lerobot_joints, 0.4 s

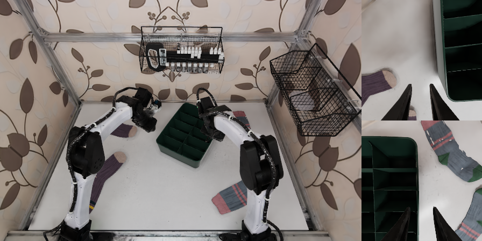R joints 20 111 90 -54 19 47, 421 -209 123, 35 -21 -91, -50 -87 1, 42. L joints -23 129 115 -57 4 12, 476 98 108, 28 -19 -94, -57 -82 0, 35. Camera -139 -60 892, 64 1 -77, 1 -100 -1
{"right_j1.pos": 20.2, "right_j2.pos": 110.9, "right_j3.pos": 90.3, "right_j4.pos": -53.8, "right_j5.pos": 19.0, "right_j6.pos": 47.3, "right_grip.pos": 44, "left_j1.pos": -22.8, "left_j2.pos": 128.6, "left_j3.pos": 114.8, "left_j4.pos": -56.8, "left_j5.pos": 3.9, "left_j6.pos": 12.0, "left_grip.pos": 37}

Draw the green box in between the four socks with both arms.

{"right_j1.pos": 20.2, "right_j2.pos": 110.9, "right_j3.pos": 90.3, "right_j4.pos": -53.8, "right_j5.pos": 19.0, "right_j6.pos": 47.3, "right_grip.pos": 45, "left_j1.pos": -27.4, "left_j2.pos": 133.3, "left_j3.pos": 123.7, "left_j4.pos": -57.2, "left_j5.pos": 1.9, "left_j6.pos": 3.4, "left_grip.pos": 44}
